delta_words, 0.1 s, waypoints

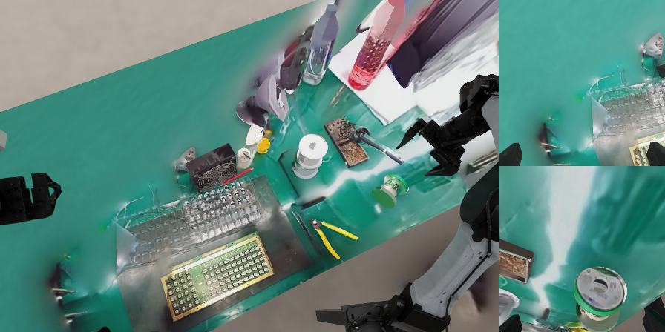R 417 714 347, -30 95 -5, 67 17 -72, 93. L -372 497 177, -6 88 48, 99 -1 14, 94. Camera 817, 0 91 42, 100 0 0

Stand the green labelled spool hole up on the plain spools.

R left 5 down 8 near 16 tipnear 6 tipleft 1 open 1 L right 0 tipleft 1 open 1
